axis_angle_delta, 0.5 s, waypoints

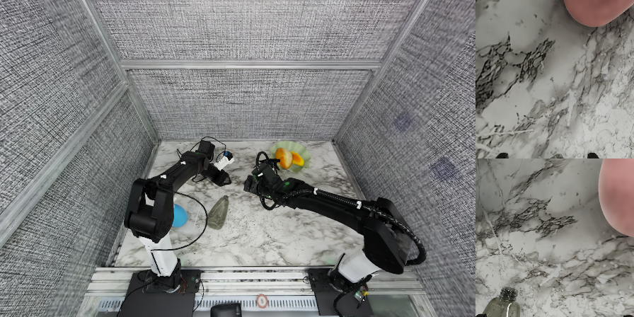R 334 -10 130, 56 31 -77, -10 -89 -43, 82. L 383 118 107, 15 -54 -83, -71 -64 29, 47. Camera -55 65 796, 64 0 -77, -1 -100 0

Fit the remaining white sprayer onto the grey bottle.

right position: -2.8 3.6 -2.0; rotation: 0.12 0.93 -0.34 24.2; gripper: 8.1
left position: -3.5 5.2 -0.5; rotation: 0.72 0.40 0.57 28.1; gripper: 4.7
